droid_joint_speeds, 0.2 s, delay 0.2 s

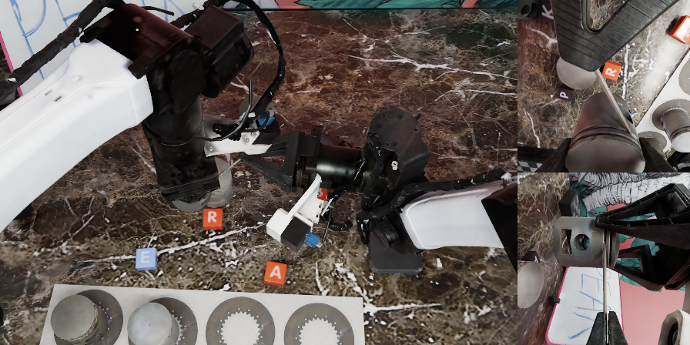R joints 29 112 46 66 -53 -94, 331 26 155, 16 99 -1, -6 2 100, 2. L joints -35 108 102 -83 -5 36, 300 106 159, 6 6 -100, -95 -30 -7, 57. Camera 5 0 713, 48 2 -88, 1 -100 -2

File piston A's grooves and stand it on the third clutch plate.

[-0.03, 0.01, 0.01, 0.00, -0.01, 0.00, 1.00, 0.01, 0.03, 0.04, -0.02, 0.01, 0.10, 0.82]
